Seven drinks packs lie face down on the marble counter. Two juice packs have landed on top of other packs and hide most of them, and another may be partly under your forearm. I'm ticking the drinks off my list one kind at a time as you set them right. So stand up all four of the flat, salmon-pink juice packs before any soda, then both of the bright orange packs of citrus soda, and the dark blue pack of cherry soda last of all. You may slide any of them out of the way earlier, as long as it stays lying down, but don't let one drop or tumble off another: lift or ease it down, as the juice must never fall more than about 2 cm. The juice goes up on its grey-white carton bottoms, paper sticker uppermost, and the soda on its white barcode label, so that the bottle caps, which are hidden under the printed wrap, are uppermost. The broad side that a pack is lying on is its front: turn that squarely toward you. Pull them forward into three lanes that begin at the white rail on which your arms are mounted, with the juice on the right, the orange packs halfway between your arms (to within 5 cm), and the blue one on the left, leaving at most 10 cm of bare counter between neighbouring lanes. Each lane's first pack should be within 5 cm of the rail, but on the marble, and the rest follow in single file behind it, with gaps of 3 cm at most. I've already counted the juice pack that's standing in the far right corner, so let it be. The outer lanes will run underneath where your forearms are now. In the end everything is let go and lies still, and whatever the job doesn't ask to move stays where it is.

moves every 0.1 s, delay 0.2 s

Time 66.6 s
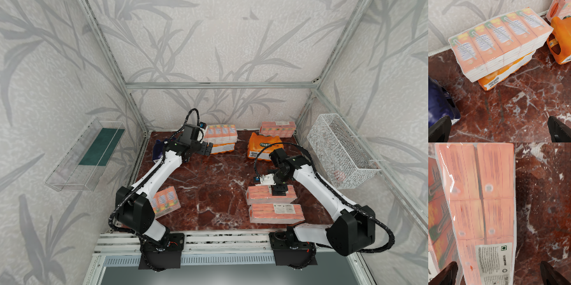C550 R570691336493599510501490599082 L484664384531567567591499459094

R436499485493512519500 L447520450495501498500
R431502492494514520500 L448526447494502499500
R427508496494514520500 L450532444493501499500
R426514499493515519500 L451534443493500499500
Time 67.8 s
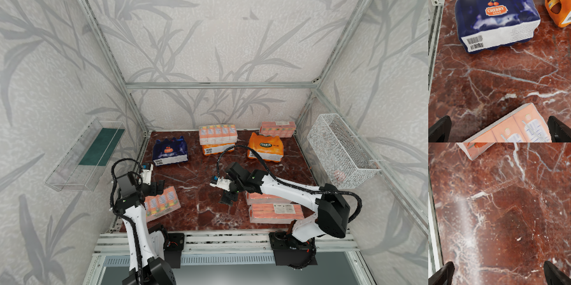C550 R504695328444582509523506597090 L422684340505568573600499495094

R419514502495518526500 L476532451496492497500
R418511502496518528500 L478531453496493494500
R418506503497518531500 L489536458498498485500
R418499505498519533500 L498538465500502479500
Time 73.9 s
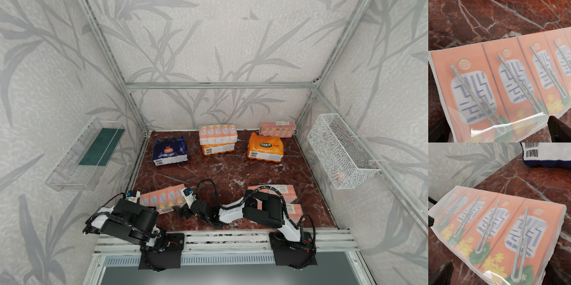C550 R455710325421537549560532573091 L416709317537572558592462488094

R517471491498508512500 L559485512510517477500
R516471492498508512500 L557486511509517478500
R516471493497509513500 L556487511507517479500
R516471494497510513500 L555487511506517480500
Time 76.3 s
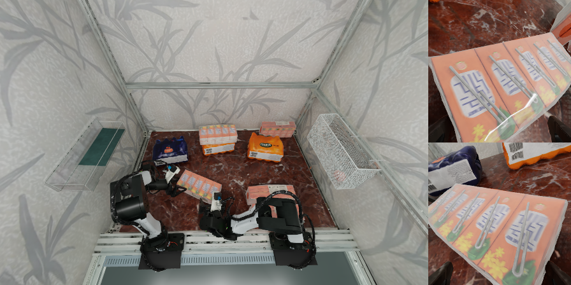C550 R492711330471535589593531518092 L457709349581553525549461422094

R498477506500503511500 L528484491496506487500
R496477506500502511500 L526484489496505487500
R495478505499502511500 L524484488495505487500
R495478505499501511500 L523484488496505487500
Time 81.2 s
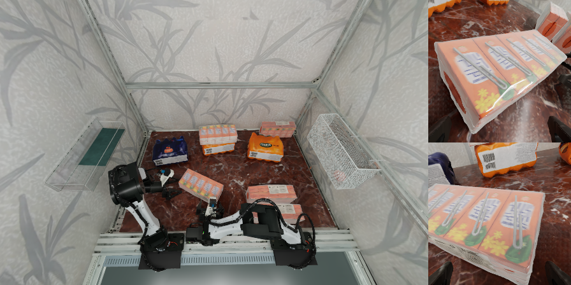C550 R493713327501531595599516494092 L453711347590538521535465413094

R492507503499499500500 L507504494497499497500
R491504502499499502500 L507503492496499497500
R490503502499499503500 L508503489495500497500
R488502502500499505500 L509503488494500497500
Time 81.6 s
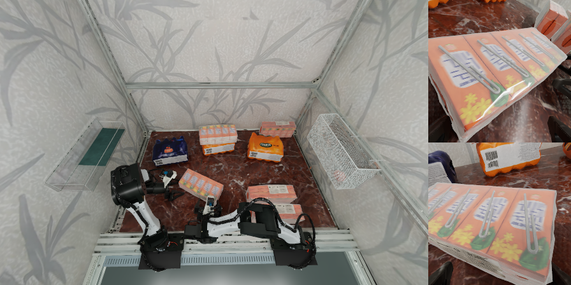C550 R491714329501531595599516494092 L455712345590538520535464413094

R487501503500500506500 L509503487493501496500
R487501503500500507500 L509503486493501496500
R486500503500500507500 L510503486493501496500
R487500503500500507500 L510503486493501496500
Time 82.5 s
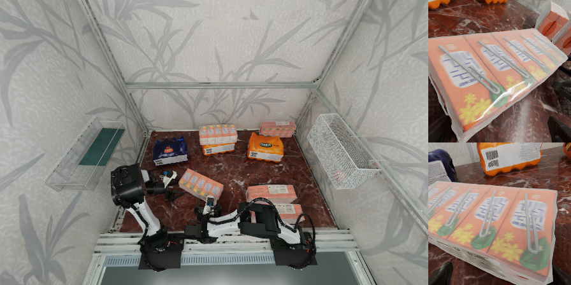C550 R491714329501531595599515494092 L456712346590538522536464414094

R487501502500500507500 L509502486492502497500
R486500502500500507500 L509502486492502497500
R486500503500500507500 L509502486493502497500
R487500503500500507500 L509502486493502497500
R477496504501499512500 L514502478488502495500
R467492504501499518500 L518502469483503492500
R467490505502499518500 L518500471484503492500
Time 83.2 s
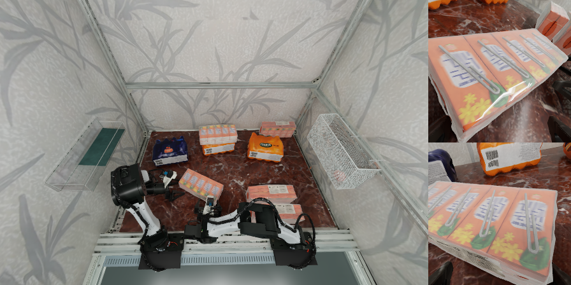C550 R491714329501531595599514494092 L456712346590537522536465414094

R468487505503500519500 L517498474485503492500
R469479506506501519500 L517494477487502490500
R470471508509501519500 L517489481489501488500
R472463510509501519500 L518481484490502488500
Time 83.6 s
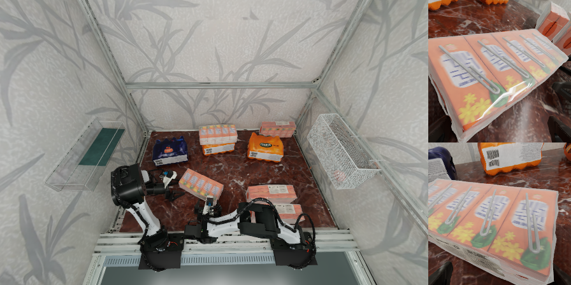C550 R491714329501531595599512495092 L456712346590537522536465414094

R473456512509501519500 L518474487490502487500
R475449515509501520500 L520466490490504487500
R478441517508502521500 L522458493489505486500
R481436520507501521500 L525453497490506486500
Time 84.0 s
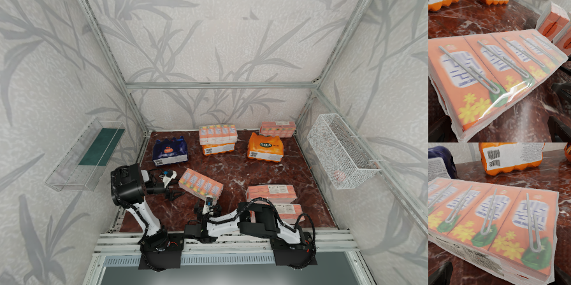C550 R491714329501531595599510496092 L455712346590537522536465414094

R484433522505500521500 L527451499489507485500
R486437524504499521500 L530452501489506485500
R485441525503498521500 L531454504490505485500
R482447525503496521500 L533458507490504485500
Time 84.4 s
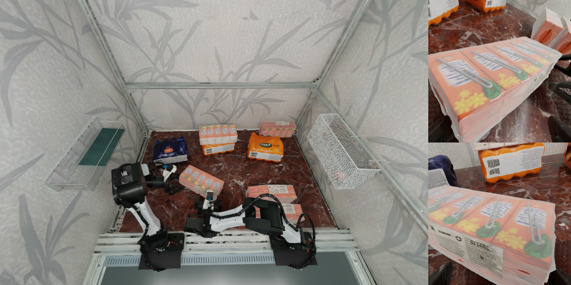C550 R492708334501531595599512495092 L456704351591537518531465412094

R480451525502494521500 L535460510491503484500
R477453526501491522500 L537462514492502483500
R475455528500489524500 L538464517493502482500
R472456529500487526500 L539468520494502481500
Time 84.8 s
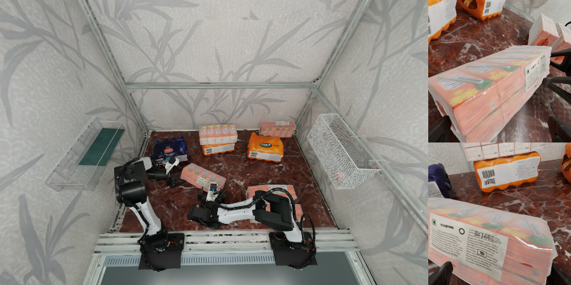C550 R497703341502533594599511494092 L460698357592537514527464411094

R469457528500485528500 L539470522496502481500
R464459519501486528500 L535471515497502481500
R462462516501485527500 L533475512498503482500
R462463514500484527500 L532478511498504483500
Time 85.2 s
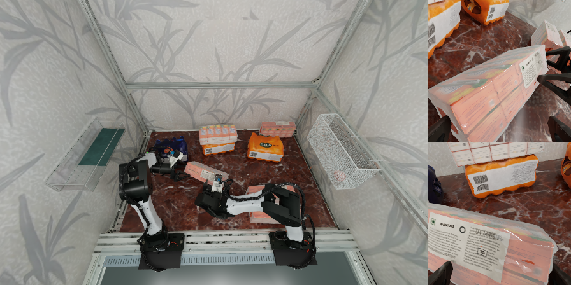C550 R502701351501537593599512495092 L464697365592536513528461412094

R463464514500483527500 L532479511499505483500
R461466510500484525500 L530480507499505484500
R460468507501484523500 L529483504499505485500
R460471504501484522500 L528484501498505485500
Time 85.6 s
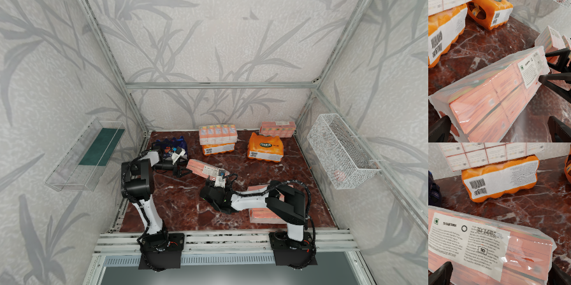C550 R505700356498539592599516496092 L467696370593535514528460413094

R461472505501483521500 L528486501499506486500
R462474505500483521500 L528487501499506486500
R462475504500482520500 L527489501498506487500
R462477503500482519500 L527490500498507488500
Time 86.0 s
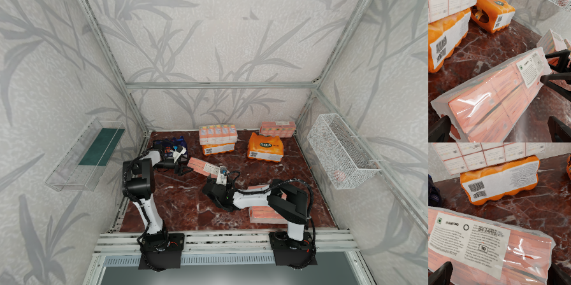C550 R506700358496540592598519496092 L468696373593534515528460413094

R461477501500483518500 L526489497498507488500
R459477498501483518500 L525489495498507488500
R458477496501483517500 L524488492497506488500
R458477496501483517500 L524488492498506488500
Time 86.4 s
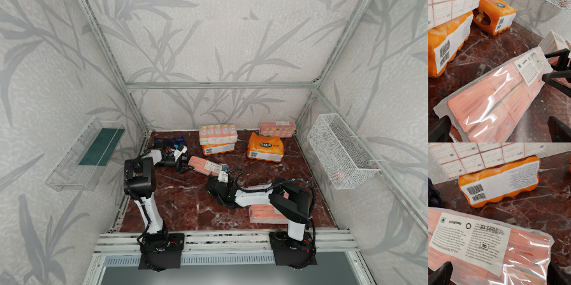C550 R507699361494541591598522497092 L469697375593533515528460413094

R458478495501483517500 L524488491498506488500
R458478495501483516500 L524489491498507488500
R458478495501483516500 L523488490498507488500
R458478495501483516500 L523488490498507488500
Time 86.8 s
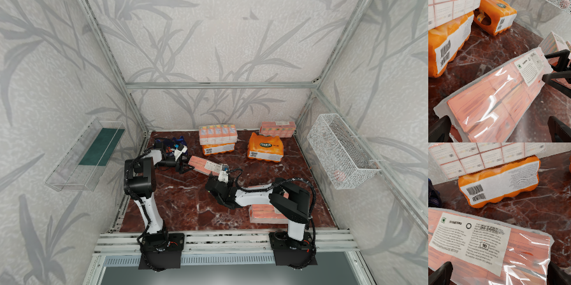C550 R507699361494540591597522496092 L469697376593533515528459413094

R460477499501483516500 L526487495498504488500
R462476503501483516500 L530487501499501488500
R464477507501483516500 L532488505499499489500
R465479507501483515500 L533488506499499490500
R467481507501482514500 L535489507499500491500
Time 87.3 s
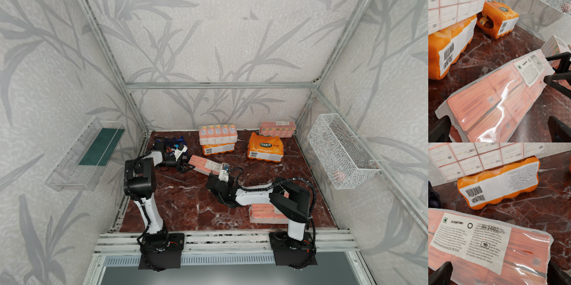C550 R507699363494541591597523496093 L470697377593531519531459414094

R468483505502482513500 L536489506499501492500
R465483500502482513500 L533487501500504492500
R466484495502481512500 L533486495500506492500
R467484492502481511500 L534486491501507491500
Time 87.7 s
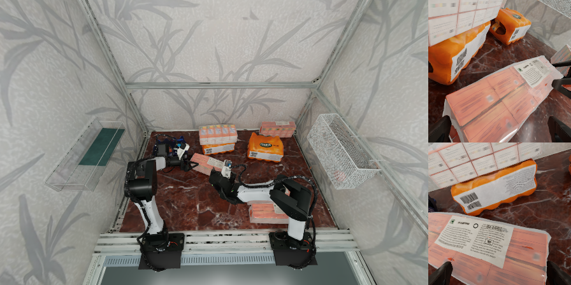C550 R510699367494541591596526494093 L473699383591531527539458418094

R469485492501481511500 L535486490502508492500
R470485492501482511500 L535487487502509493500
R471485491501483512500 L534487484501510493500
R473485491501484513500 L534487481501511493500
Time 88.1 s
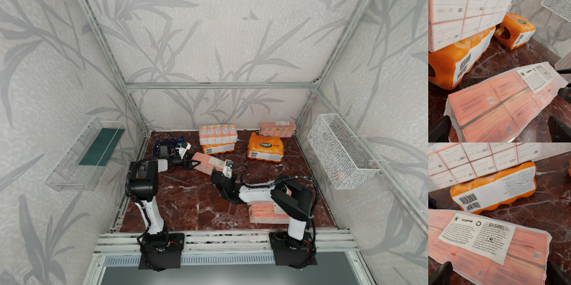C550 R511699367493540591597525497093 L476699385590529531542457420094

R474484491501485514500 L534487479501512493500
R472484492501485515500 L532487479501512493500
R470483494501486515500 L529487479501512493500
R469482495501486515500 L527487479501512493500
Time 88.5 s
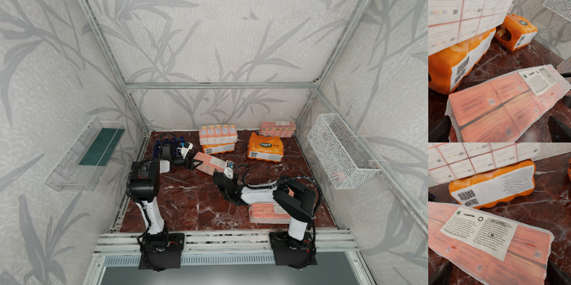C550 R513700366491541591597523499092 L478699385590529533543457420094

R468482496501486515500 L526486479500513493500
R468482496501486515500 L526486479500513493500
R468482496501486515500 L526486479500513493500
R468482496501486515500 L525486479500513493500
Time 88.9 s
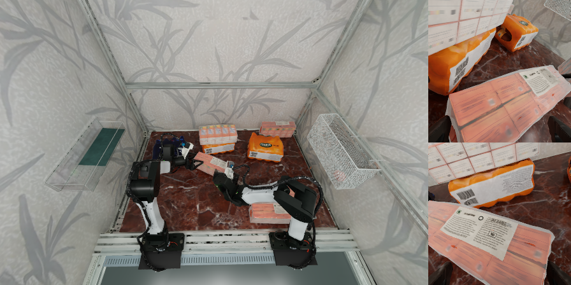C550 R513700366491541591597523499092 L479699385589530534544458421094

R468482495501486515500 L526487479500513493500
R468482496501486515500 L526487479500513493500
R477492490499489511500 L516492477501511497500
R486502485497492506500 L506498476502509500500
R499507486496494501500 L498499481504508503500
R510511488496497496500 L492500489506505504500
R516503485496497497500 L482492497505503503500
R523494482496497497500 L473483505504501503500
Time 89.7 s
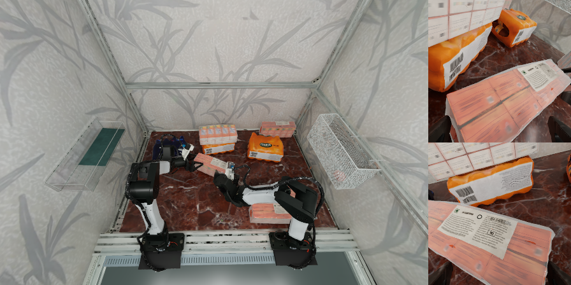C550 R514701364491542590598522500092 L479699382589532531543461418094

R515478483493491494500 L471464505505496508500
R503468486489486490500 L471448505508491514500
R490469496483479482500 L468439508509486517500
R482472504478474474500 L463440516509481518500
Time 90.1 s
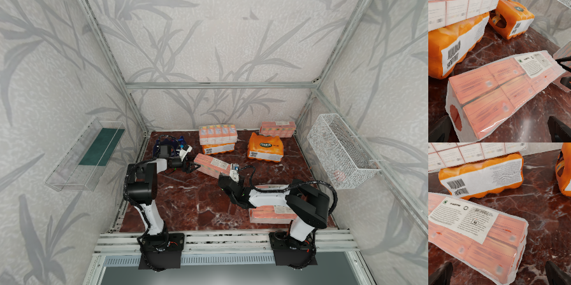C550 R520699359491548587599516502092 L475697378589537528543458420094

R478484513475468470500 L455452527505478516500
R476499514471463467500 L451463533501476513500
R474518511468457468500 L448466536501475512500
R472525507467453472500 L447463535503474512500
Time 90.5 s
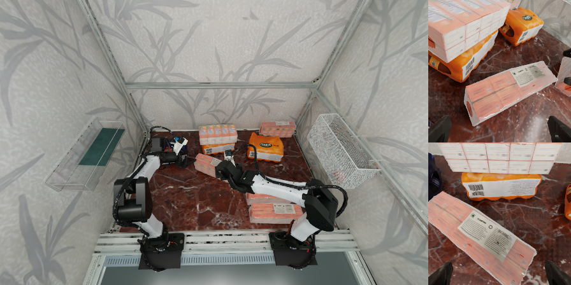C550 R514683365484562577598500520092 L468680379579547539557468424094

R472521505468449480500 L443455534507473514500
R470514506470447488500 L440446534511471516500
R471520505474450493500 L441443531514473516500
R473529502477454496500 L444444528516474515500
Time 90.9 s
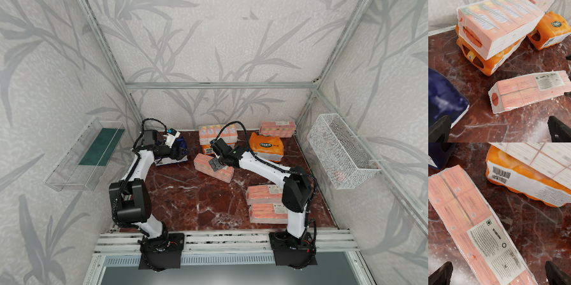C550 R506686375479585549581487557092 L456673385565556551574470440094

R482529490482466497500 L456458522513481511500
R489521483487477499500 L467469518511486508500
R495509481491486501500 L475475516510490506500
R492499487496491504500 L478475516511492506500
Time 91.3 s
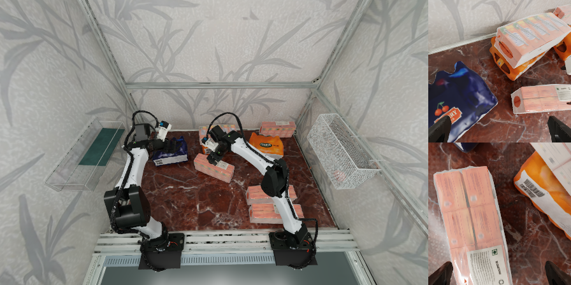C550 R500692381473593525556495582092 L446664389549560564586481452094

R491498492497493504500 L480474516512493505500
R492498494498495504500 L480473516512493505500
R493498495498496504500 L483474515512495505500
R494498497499498503500 L489477513511497504500
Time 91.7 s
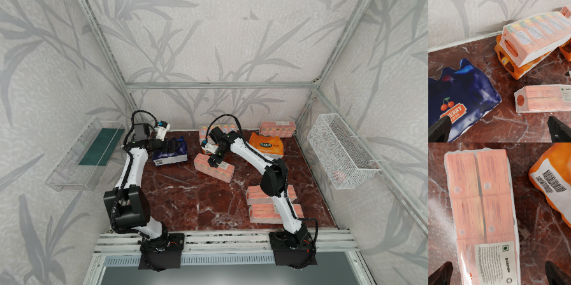C550 R500694378472594518550498586092 L444664390546561565588482456094

R496498499 L495483509509499503500
R498498500 L498491506505500501500
R499498501 L499497503
R499498501
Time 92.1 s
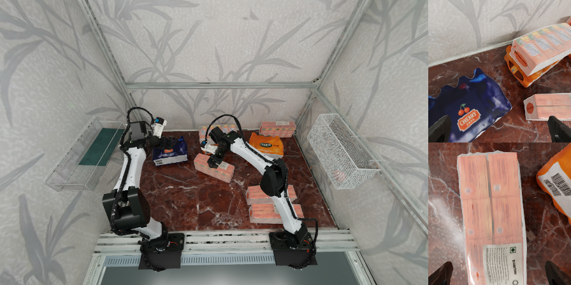C550 R499694377469594515548501588092 L440659393541557572590489458094

R499499501
R499499501 L501502500
R499499501 L501502500
L501502500
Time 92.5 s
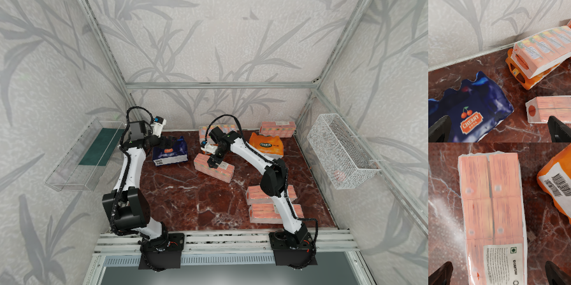C550 R499694377469594515548501588092 L440658393541555573590490458094

L501502500
L501502500
L501502500
L501502500
L501502500
L501502500
L501503500
L501503500
L500503500
L500503500
R502503498500497500500 L500503500
R502506496500493500500 L500502500
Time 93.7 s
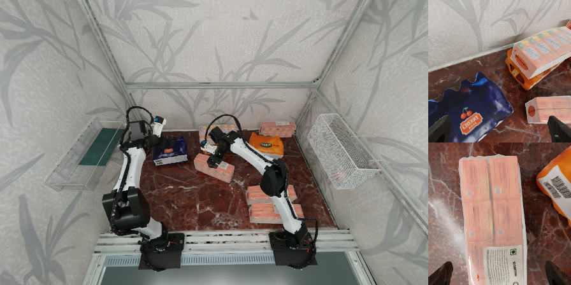C550 R498694377469594516548501588092 L440657393541555573590490457094

R502512496500494500500
R500511499501495501500
R498509501502496503500
R497506502502497503500
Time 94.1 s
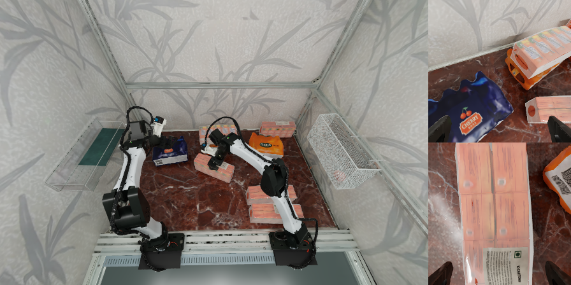C550 R500698376471595514545501589092 L440658393541555572590489457094

R497503502502498503500
R497500503502498503500
R497501502501498503500
R498501501501498503500
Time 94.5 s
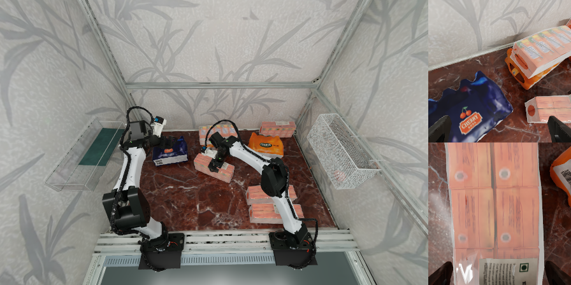C550 R500703376471595514544501590092 L440658393541556572590489457094

R499503500501498503500
R499501500501498502500
R498497501501498503500
R497493502501498503500
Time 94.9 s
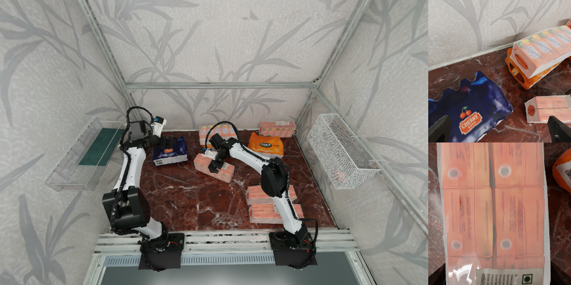C550 R500706376470594514544501590092 L440658393541556572590489457094

R498494501500498502460
R499494500500498502460
R499494500500498502460
R500494501501499502460
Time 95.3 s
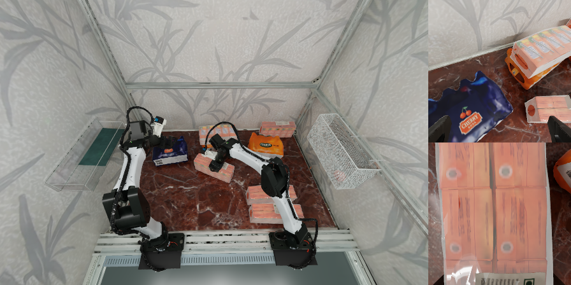C550 R499706376470594514544501590071 L440658393541556572590489457094

R499494501500499502460
R499494500500499502460
R498494500
R498494500
